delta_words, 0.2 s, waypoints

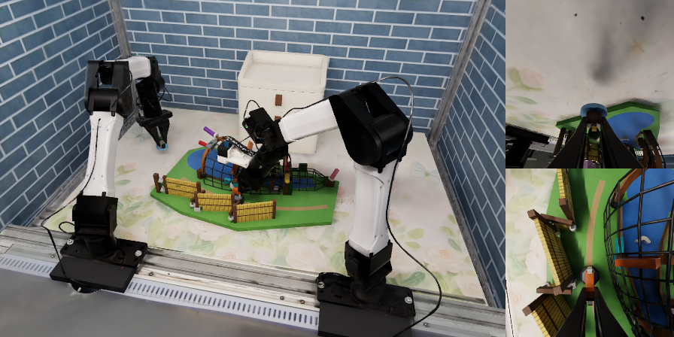R -25 628 720, -45 88 18, 39 1 92, 10. L -300 635 962, 15 97 -20, 79 0 61, 19. Camera 704, 0 62 79, 100 0 0

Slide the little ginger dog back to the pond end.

R left 14 away 7 cw 2 tipleft 1 close 10 L right 0 tipaway 0 close 19
